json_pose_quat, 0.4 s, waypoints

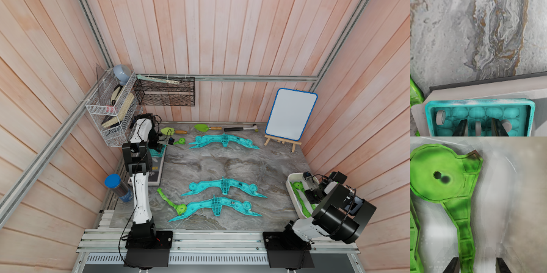R 199 -496 28, 26 -19 -95, 19 -95 24, 30. L 468 335 61, -4 -17 -98, -99 11 2, 21. Camera -128 67 886, 65 -1 -76, 0 -100 1
{"right": {"position": [0.199, -0.496, 0.028], "rotation": [0.109, 0.981, 0.109, 0.122], "gripper": 0.030}, "left": {"position": [0.468, 0.335, 0.061], "rotation": [0.072, 0.666, -0.741, 0.051], "gripper": 0.021}}

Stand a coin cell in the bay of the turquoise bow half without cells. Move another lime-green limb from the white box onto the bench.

{"right": {"position": [0.192, -0.489, 0.019], "rotation": [0.093, 0.983, 0.109, 0.111]}, "left": {"position": [0.469, 0.334, 0.064], "rotation": [0.066, 0.665, -0.742, 0.053]}}
